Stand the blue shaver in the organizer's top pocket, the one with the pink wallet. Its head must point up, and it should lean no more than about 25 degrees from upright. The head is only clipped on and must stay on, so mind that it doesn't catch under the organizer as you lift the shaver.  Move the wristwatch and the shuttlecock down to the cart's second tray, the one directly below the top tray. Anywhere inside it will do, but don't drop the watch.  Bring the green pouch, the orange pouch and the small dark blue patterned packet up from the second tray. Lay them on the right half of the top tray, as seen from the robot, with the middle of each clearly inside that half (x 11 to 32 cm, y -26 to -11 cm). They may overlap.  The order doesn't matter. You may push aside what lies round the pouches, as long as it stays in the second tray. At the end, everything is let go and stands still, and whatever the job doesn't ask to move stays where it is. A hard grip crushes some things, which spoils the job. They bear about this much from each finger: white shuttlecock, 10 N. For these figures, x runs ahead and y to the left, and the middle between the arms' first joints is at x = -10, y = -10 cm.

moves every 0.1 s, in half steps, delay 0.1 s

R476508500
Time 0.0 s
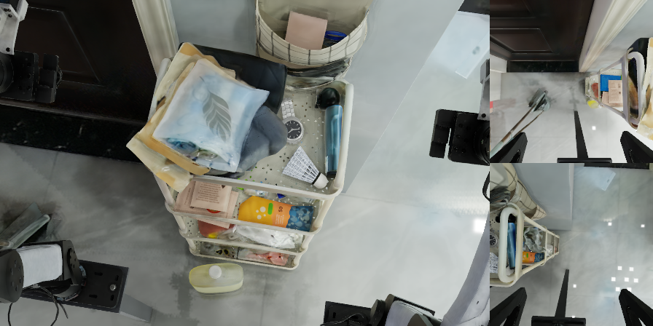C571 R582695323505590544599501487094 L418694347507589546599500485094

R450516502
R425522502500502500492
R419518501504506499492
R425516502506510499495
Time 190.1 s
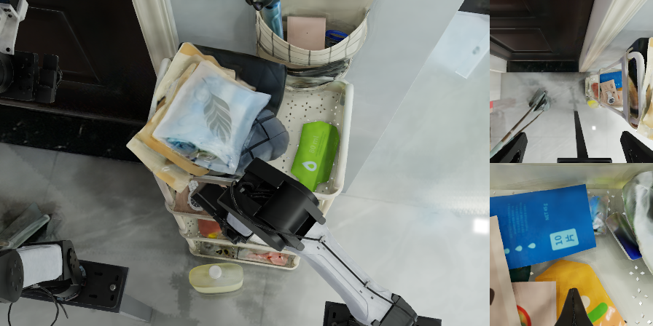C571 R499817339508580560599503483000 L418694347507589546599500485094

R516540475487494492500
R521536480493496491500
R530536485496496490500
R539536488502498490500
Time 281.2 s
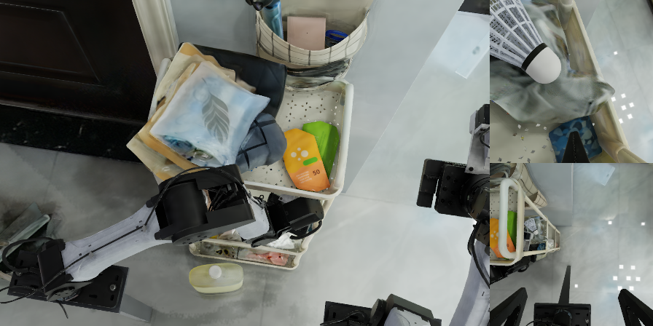C571 R577699307506589545599501485093 L531814325540582541587481455000

L485514496497504505500
L489510496
L493506497
L498502498
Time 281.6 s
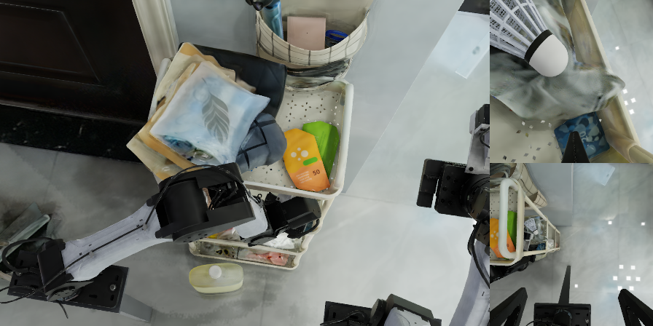C571 R577699307506589545599501485093 L529816325538584539587482453000

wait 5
L510510502498498500500
L517520505496496503500
L519518505
L510518502
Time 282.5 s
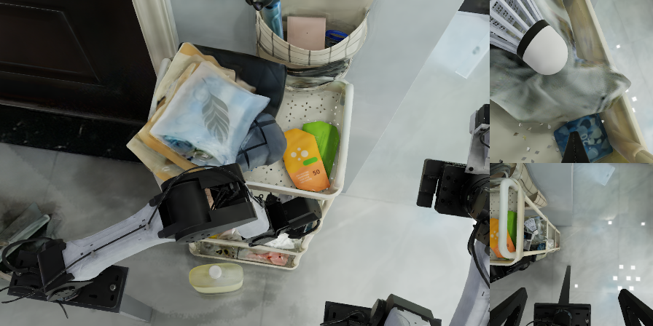C571 R577699307506589545599501485093 L530819325538584538587483453000

L502516500497496505500
L502514500
L502514498
L500510498496498503500
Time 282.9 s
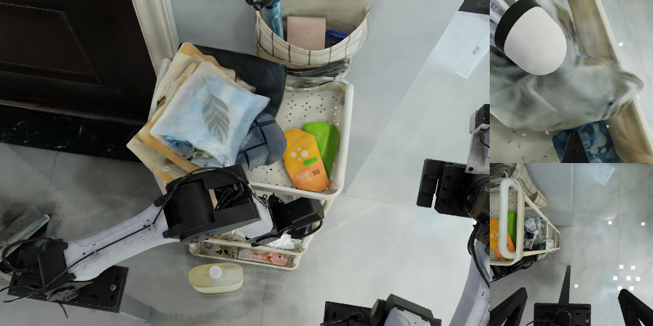C571 R577699307506589545599501485093 L530822325536585538587484453000

L497512496
L495518495497498505500
L493522495495498505500
L491526493495498505500
L491524493495498505500
L491524493495498507500
L491524493495498507500
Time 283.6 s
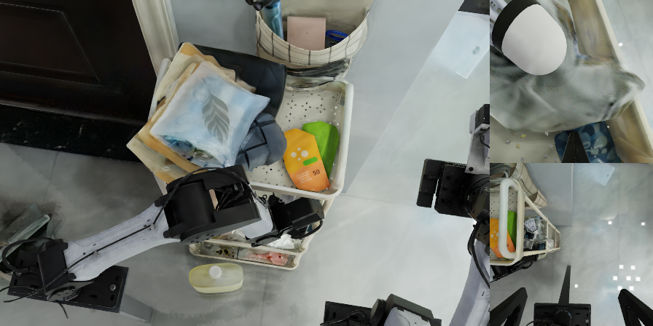C571 R577699307506589545599501485093 L530822325536585538587484453000

L491524493495498507500
L491524493495498507500
L491524493495498507500
L491524493495498507500
L491522493495498507500
L491522493495498507500
L491522493495498507500
L491522493495498507500
L491522493495498507500
L491522493495498507500
L491522493495498507500
L491522493495498507500
L491522493495498507500
L491522493495498507500
L477522495495494509500
L465520497496492511500
L456522501496488515500
L444524503497484519500
L434522508499482520500
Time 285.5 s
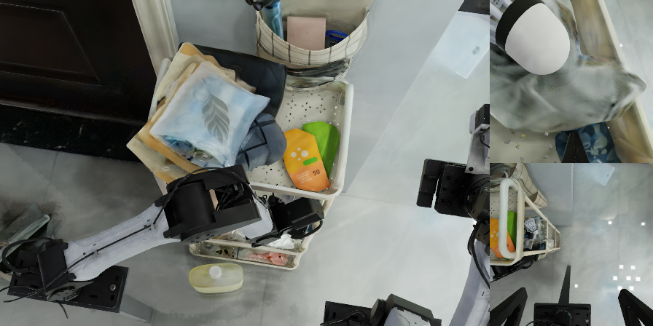C571 R577699307506589545599501485093 L530822325536585538588483455000

L429520513501478522500
L420520517504476524500
L412520518504474526500
L406520519506474527500
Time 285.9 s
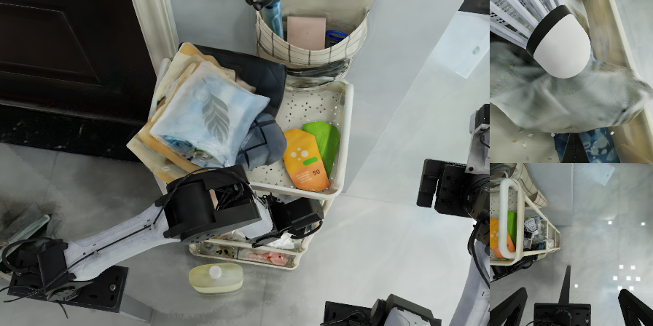C571 R577699307506589545599501485093 L529822327533584542591484461000

L404518519507474529500
L400518520509474529500
L402516521511474529500
L406516519510474527500
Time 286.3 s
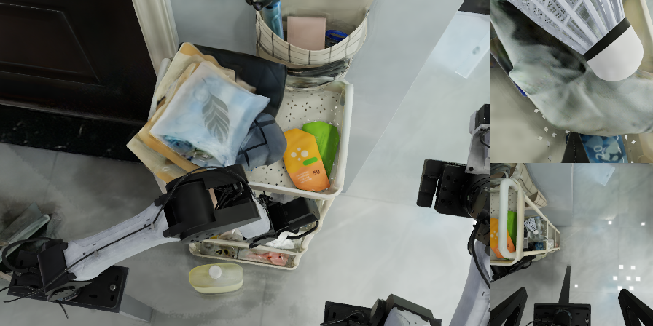C571 R577699307506589545599501485093 L523822330526583549595489469000

L412514518512476526500
L422510516512478522500
L426510516511482520500
L429510513509484517500
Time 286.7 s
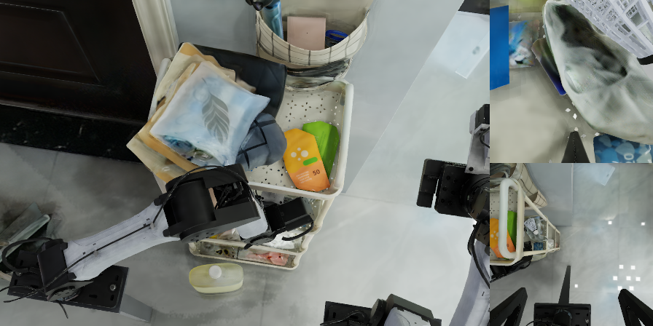C571 R577699307506589545599501485093 L517823332516582555597496477000

L431510511508486515500
L441510509506488513500
L448510506502492514500
L460498506502492510500
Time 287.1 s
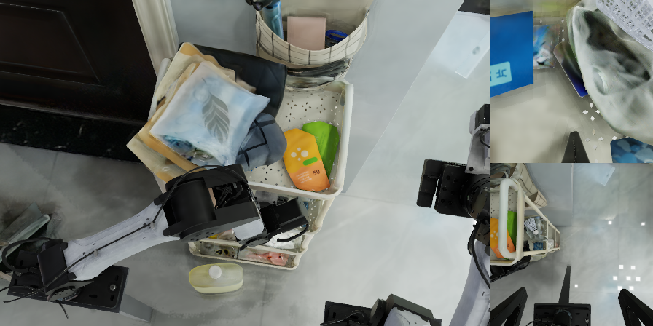C571 R577699307506589545599501485093 L513823333513580559598498481000

L471488507503494508500
L479476505503494506514
L486464502501494504510
L492460499501496504527
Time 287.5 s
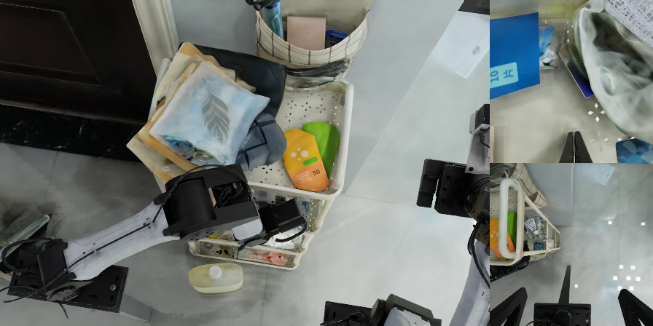C571 R577699307506589545599501485093 L511823334512579560598500482007

L503456495500496502519
L515454494500496498533
L523454492501496496523
L529452493501496494534
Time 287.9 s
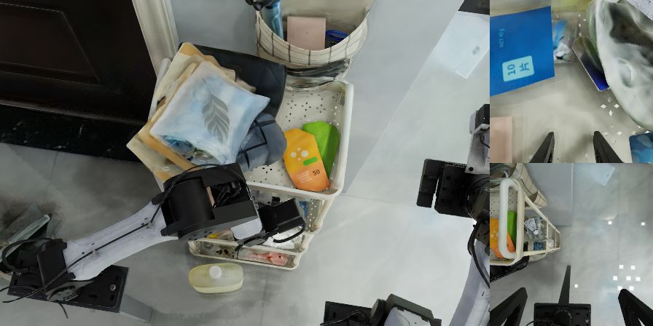C571 R577699307506589545599501485093 L508822332506581558598504483046

L535452492503498491523
L536452496502498490512
L532454499502498490500
L531456503502498490500
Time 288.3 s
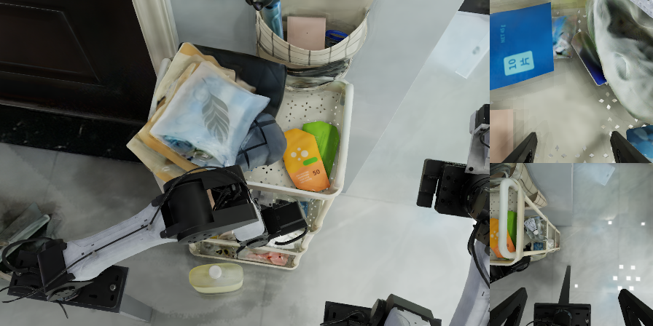C571 R577699307506589545599501485093 L508822331505582557599505484074

L531456503504498489500
L533456505504500489500
L533456505504500489500
L529460506504500489500
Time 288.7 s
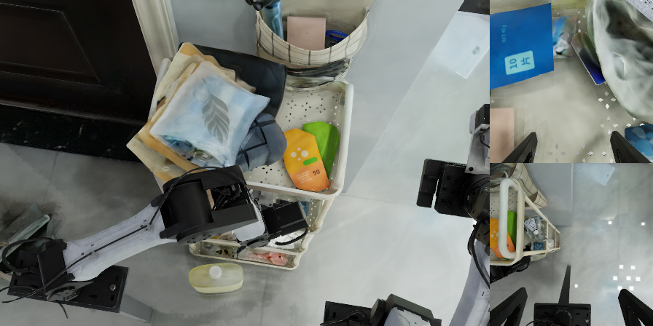C571 R577699307506589545599501485093 L508821331505582557599505484074

L519474503503500493500
L506490501
L496502501
L494504501
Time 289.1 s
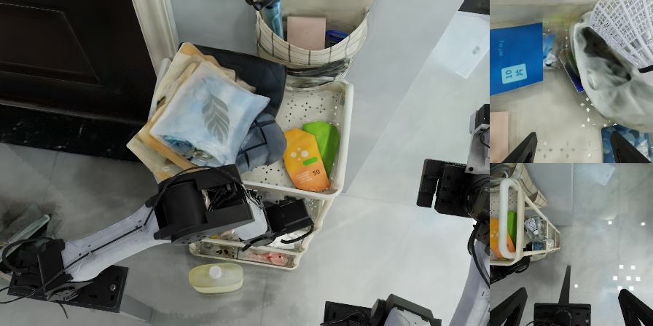C571 R577699307506589545599501485093 L513816331510581558599500484074

L496504501
L496504501
L496504501
L496504501
L496504501
L496504501
L496504501
L496504501
L507502495500504498494
L519500489497510492494
L529498481494516489488
L537498476492520485488
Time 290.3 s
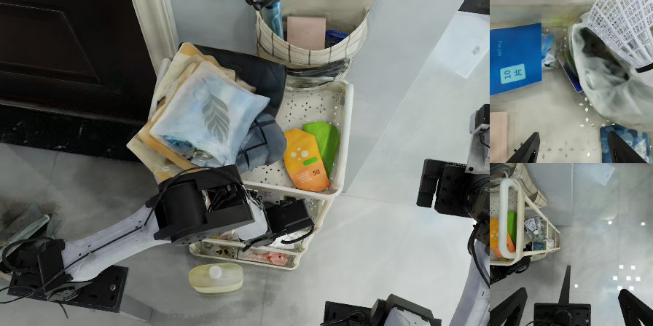C571 R577699307506589545599501485094 L514815331511580559599499483067

L546498473487524484488
L556494471487526480488
L567496475484530476488
L573500476480532475488
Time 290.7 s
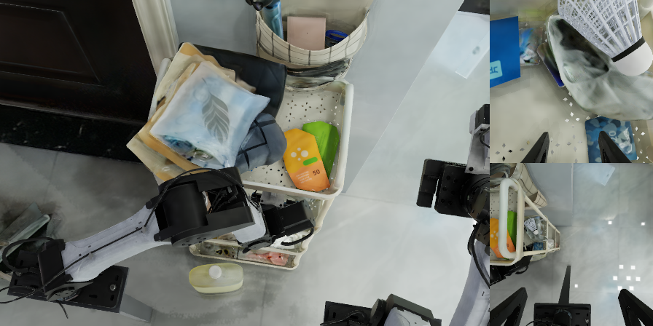C571 R577699307506589545599501485094 L518816328520582554597493475048

L576504480478532473488
L578508482476532473488
L559510489482526478488
L543522489483522484488
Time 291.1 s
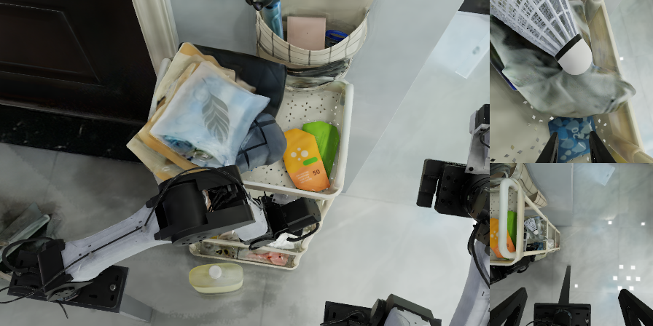C571 R577699307506589545599501485094 L529815326536582544591479464030

L532530487486520488488
L528526487488516490488
L521526493491512491490
L517522495495510493492
